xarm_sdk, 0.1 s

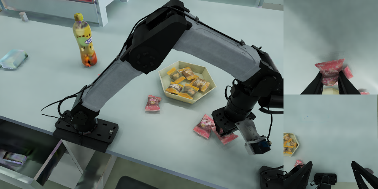R 271 -353 307, 45 1 -89, 2 -100 0, 95. L 107 -106 30, 0 3 -100, -67 74 2, 31. Camera -279 25 551, 64 22 -73, 32 -95 -1
right.set_servo_cartesian([270.6, -352.9, 306.9, 179.8, -26.8, 1.0])
right.set_gripper_position(849)
left.set_servo_cartesian([107.2, -106.1, 30.1, 179.0, 1.2, -137.7])
left.set_gripper_position(274)

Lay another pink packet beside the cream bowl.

right.set_servo_cartesian([270.5, -352.8, 307.0, 179.8, -26.8, 1.0])
right.set_gripper_position(850)
left.set_servo_cartesian([116.3, -89.0, 92.3, 179.8, 0.6, -135.4])
left.set_gripper_position(262)
